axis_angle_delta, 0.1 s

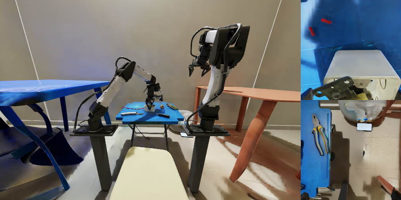R 272 -358 318, 47 0 -88, 0 -100 0, 92. L 325 2 38, 0 1 -100, -98 19 1, 91. Camera -417 2 301, 97 0 -26, 0 -100 0

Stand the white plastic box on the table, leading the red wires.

right position: 0.0 0.0 0.0
left position: -0.6 0.6 -1.0; rotation: 0.48 0.48 0.73 1.4; gripper: 9.2
